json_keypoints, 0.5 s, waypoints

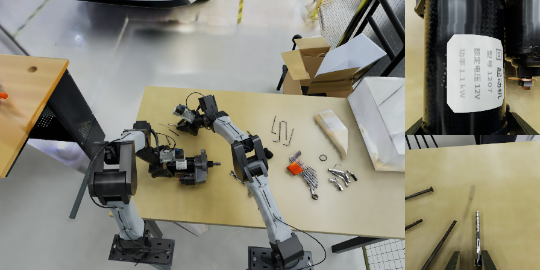R 518 173 13, 9 84 -53, 99 -11 -1, 22. L 304 180 30, 5 -52 -85, -100 -9 -1, 73. Camera -109 30 918, 54 3 -84, 8 -100 1
{"right": {"points": [506.5, 72.4, 76.8, 496.9, 175.6, 12.8, 538.4, 170.8, 12.5]}, "left": {"points": [298.2, 242.9, 131.7, 258.2, 176.0, 29.3, 350.7, 184.4, 29.8]}}

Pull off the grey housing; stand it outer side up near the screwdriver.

{"right": {"points": [497.2, 61.8, 137.0, 487.4, 164.9, 72.8, 529.6, 160.0, 72.6]}, "left": {"points": [297.5, 242.7, 125.7, 276.3, 181.1, 21.7, 327.5, 185.6, 21.3]}}
